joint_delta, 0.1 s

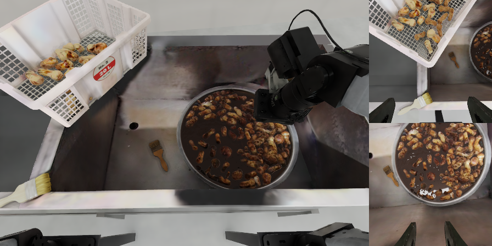R joints 17 86 66 -54 4 23, 306 -218 121, 28 1 -96, -10 -99 -4, 36. L joints 14 77 99 -84 7 12, 272 347 308, 48 -1 -88, 0 -100 1, 92. Camera 56 -4 552, 47 -2 -88, -2 -100 1

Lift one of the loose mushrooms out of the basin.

R535560485549508564499
